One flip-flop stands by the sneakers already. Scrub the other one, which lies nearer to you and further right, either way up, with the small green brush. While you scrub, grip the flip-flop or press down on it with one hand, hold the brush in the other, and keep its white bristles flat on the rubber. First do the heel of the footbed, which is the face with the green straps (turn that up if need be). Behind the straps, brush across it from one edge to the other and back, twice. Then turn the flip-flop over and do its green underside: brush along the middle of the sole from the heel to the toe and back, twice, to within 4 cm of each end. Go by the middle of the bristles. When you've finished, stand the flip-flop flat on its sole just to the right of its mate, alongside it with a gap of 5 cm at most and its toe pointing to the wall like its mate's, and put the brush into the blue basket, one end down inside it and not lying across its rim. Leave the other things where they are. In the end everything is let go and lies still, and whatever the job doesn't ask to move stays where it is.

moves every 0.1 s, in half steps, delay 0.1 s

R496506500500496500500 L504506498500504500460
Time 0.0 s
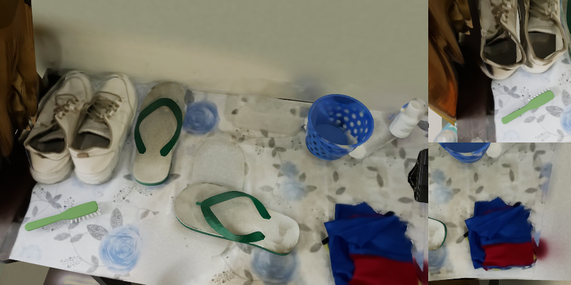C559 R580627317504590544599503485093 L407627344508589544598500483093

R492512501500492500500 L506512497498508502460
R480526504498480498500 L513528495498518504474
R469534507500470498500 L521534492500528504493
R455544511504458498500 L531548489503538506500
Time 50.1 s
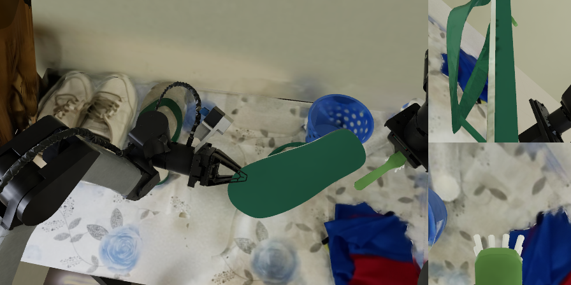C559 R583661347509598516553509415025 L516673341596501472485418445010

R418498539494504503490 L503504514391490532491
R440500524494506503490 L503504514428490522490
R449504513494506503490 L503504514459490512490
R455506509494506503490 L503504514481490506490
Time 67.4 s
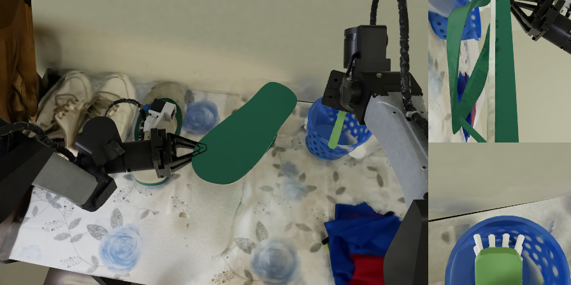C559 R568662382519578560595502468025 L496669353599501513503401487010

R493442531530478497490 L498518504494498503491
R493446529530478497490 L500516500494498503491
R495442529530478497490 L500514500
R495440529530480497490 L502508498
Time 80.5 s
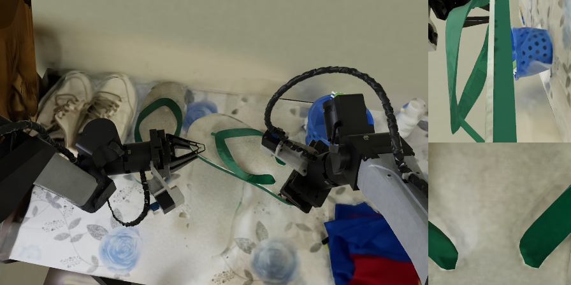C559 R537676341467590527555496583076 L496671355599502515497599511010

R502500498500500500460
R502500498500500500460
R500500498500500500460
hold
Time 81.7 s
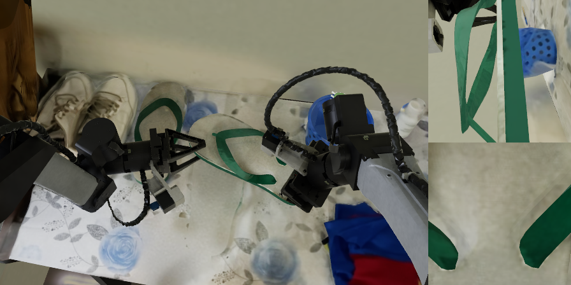C559 R537676341468591527556495583075 L496670355599500514498599512044

L500508498
L492508499
L484508498
L465508494
L445508492
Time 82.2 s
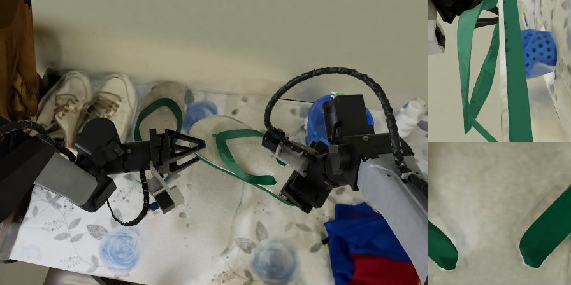C559 R537677341468591527556495583075 L495671355599500513498599512044

L432502487492496501500
L430488483490496497500
R492500503500504502490 L439470478483494492500
R487500505498508502490 L447462475476490486500
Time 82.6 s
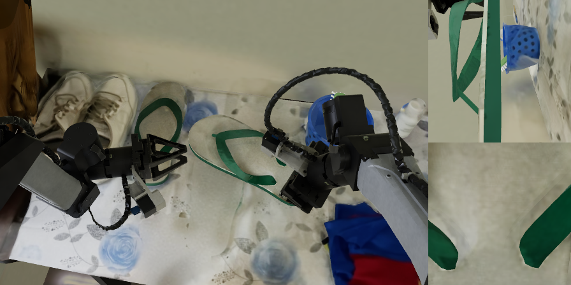C559 R537677341467591527556496583075 L484673354599503517497600504044

R473504511498520502490 L457462474466488484500
R460508518498528500490 L461462476460484482500
R449514528498540498490 L462460484456480483500
R448518538498550496490 L459460488456478483500
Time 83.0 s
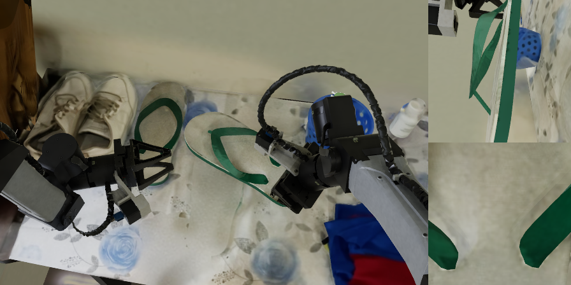C559 R532677341468591527562499578075 L480671349598501520502599488044

R449522546498558496490 L457462491454476481500
R449518552502564496490 L457468491452476481500
R448506562506566495490 L457472491450474481500
R447496568510566495490 L457470491450474483500
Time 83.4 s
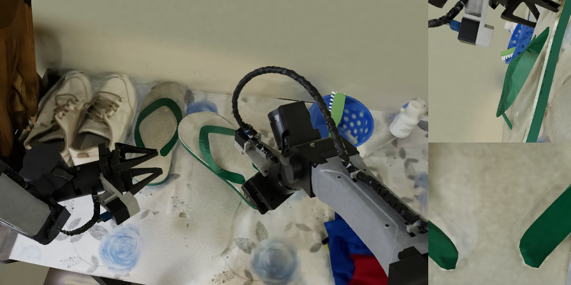C559 R523683341475593526578503562075 L474666345596499528511594466044

R447494572510566495490 L457474493448474483500
R449498568510568495490 L457482493444474484500
R450502560507568493490 L455494493442474484500
R451506551505568493490 L455500491440476486500
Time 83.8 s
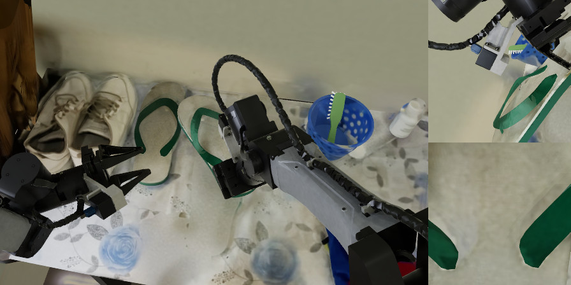C559 R511685349485594531594504535075 L469659342592498539524581447044

R455508547503566492490 L455502491438476486500
R457508545503566492490 L455502489438476486500
R466514542505560489490 L455508489436476487500
R474520535505554487490 L454516487434476489500
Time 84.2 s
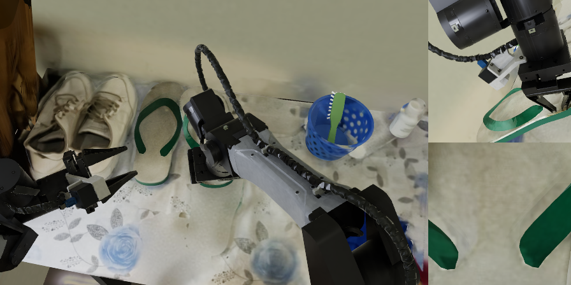C559 R502687353492595531599505511075 L464654340589500546534568435044

R489528525505542487490 L456522487432476489500
R500532522507532487490 L456526485430476489500
R510526519509522487490 L456532485430476489500
R512518521511514487490 L454532487430476489500
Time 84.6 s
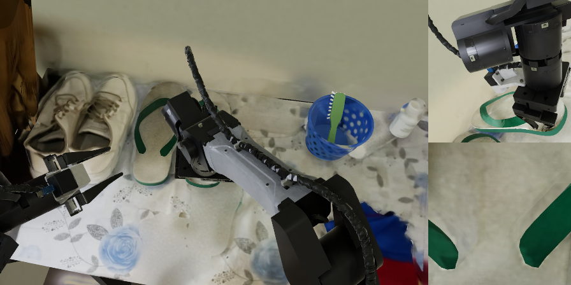C559 R498693354499596528600504492075 L458651336584506553546544423044

R508506521513508487490 L459526488435476491500
R508502521513506489490 L463518492443478490500
R509502523513504489490 L469510493451482491500
R508502521513504489490 L475514497465486496500
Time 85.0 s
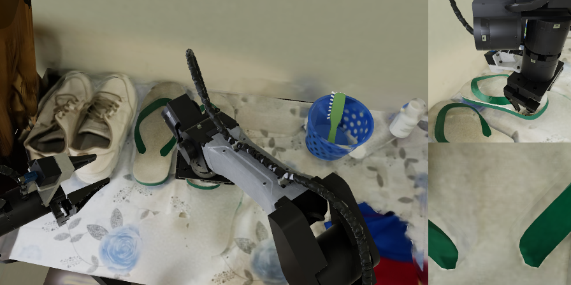C559 R498694354500596528599504489075 L453651334580516558554521419044

R508502521513502487490 L479510496472488497500
R508502521513502487490 L481502496475488497500
R508502519511502489490 L477492496477488494500
R506498517509502491490 L480488498483488496500
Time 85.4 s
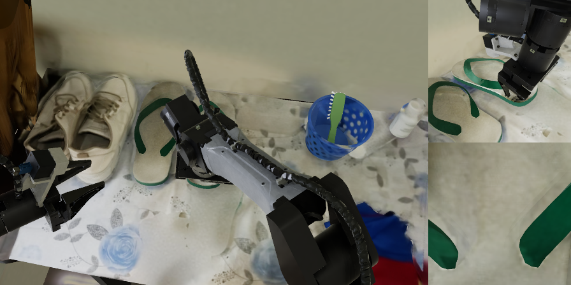C559 R498695355502595530599501489075 L451653332578523558558508419044

R505494513507502493490 L482490498485490496500
R501490512506502497490 L485494496485492496500
R499490508 L488492497492492497500
R498494504 L492490499496496498500
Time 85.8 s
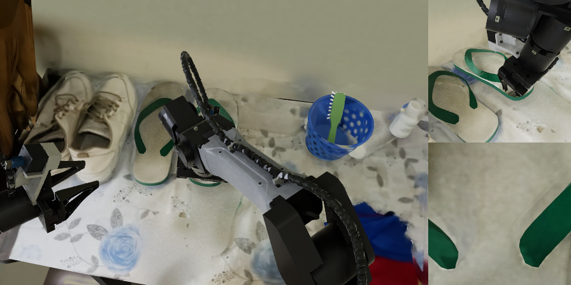C559 R499694357505594533599498488075 L449653332577526559561501421044

L494488501
L494486503
L494484501
L496488500
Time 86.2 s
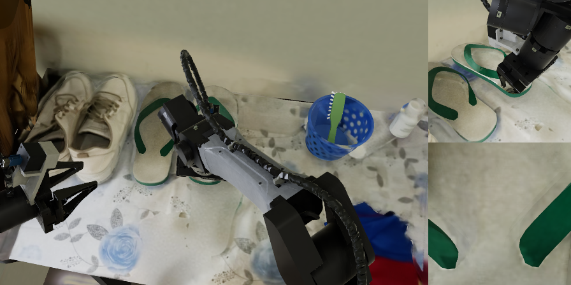C559 R499694357505594533599499488075 L449652332576527559562499421044

L498494500
L500496500
hold
hold
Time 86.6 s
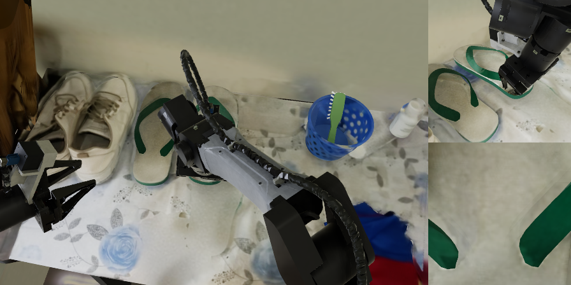C559 R499694357505594533599499488075 L448652332576526560562499422044

R502514496500498500490
R503526494502494500490
R505534491502494498490
R507536487500494498490
R503522492502494498490
R502516496502494500490
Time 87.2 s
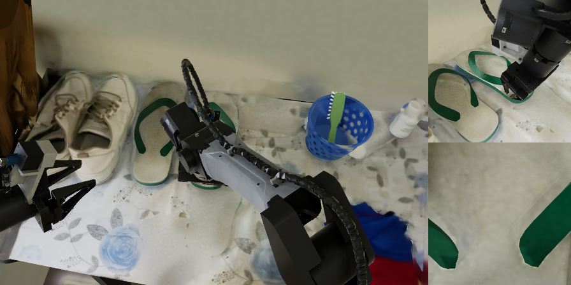C559 R500699357505594534599499489075 L448652332576526560562499422044

R502510496502494500490
R501508494
R503506494500496498520
R503504494500496498520
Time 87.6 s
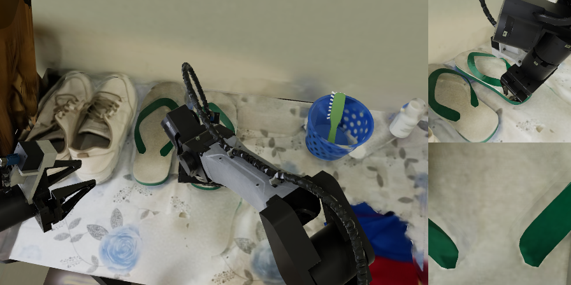C559 R499699357504594535599499489075 L448652332576526560562499422044

R503504492500496498517
R507506489
R506506485496496496500
R507502487
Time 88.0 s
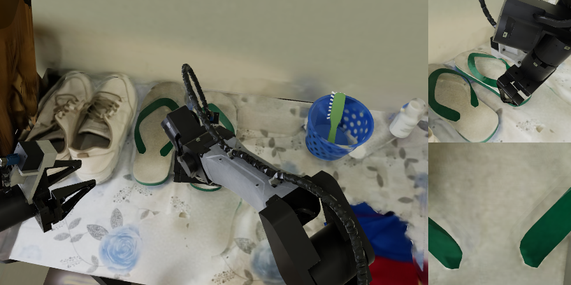C559 R499700357504593536600500490093 L448652332576526560562499422044

R503492488
R502486486
R502468480
R503450475
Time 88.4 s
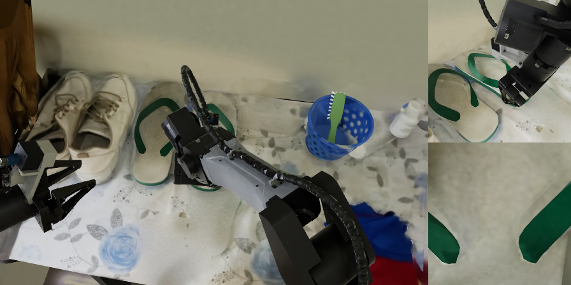C559 R499700356504594535600499491093 L448652332576526560562499422044

R509432469
R512422463
R523426455
R531432450
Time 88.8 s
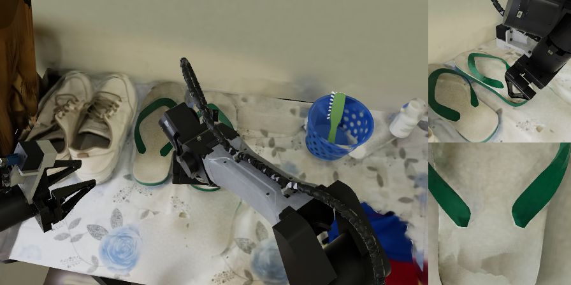C559 R499690353503593536600499493093 L448652332576526560562499422044

R538438446496504496500
R538440446496504498500
R535446450
R533450454
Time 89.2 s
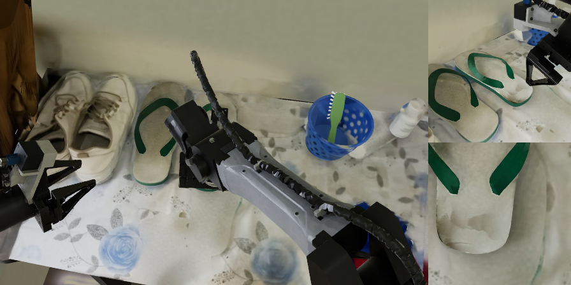C559 R505678345503593536600499493093 L448652332576526560562499422044

R524466465496504498500
R521478472496504498500
R514492482496504498500
R511498487496504498500
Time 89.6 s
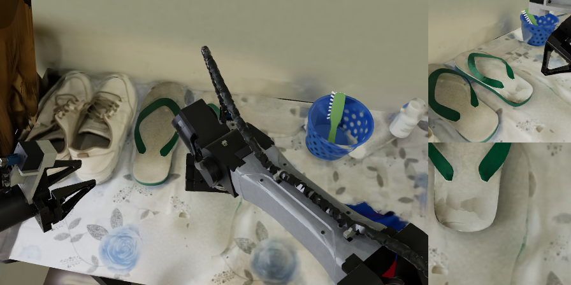C559 R507674341503593536600499493093 L448652332576526560562499422044

R507498491
R505498493
R505498493
R505496493
R504496496
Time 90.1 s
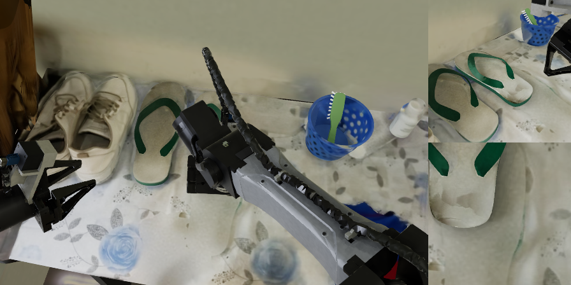C559 R508674340504594535600498493093 L448652332576526560562499422044

R504496498
hold
hold
hold
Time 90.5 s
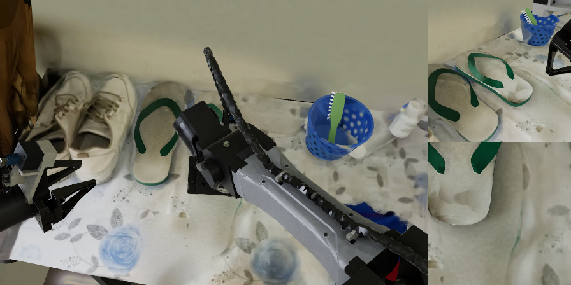C559 R508674340504594535600498492093 L448652332576526560562499422044

hold
hold
hold
hold
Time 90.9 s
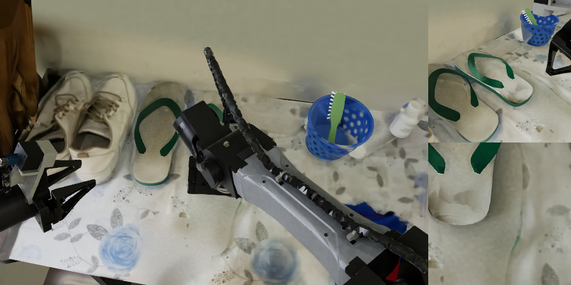C559 R508673340504594535600498492093 L448652332576526560562499422044

hold
hold
hold
hold
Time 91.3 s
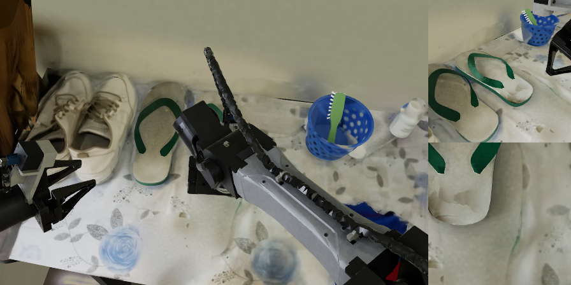C559 R508673340504594535600498492093 L448651332576526560562499422044

hold
hold
hold
hold
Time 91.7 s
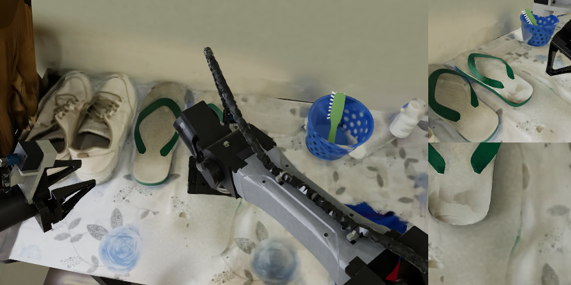C559 R508673340504594535600498492093 L448651332576526560562499422044

done
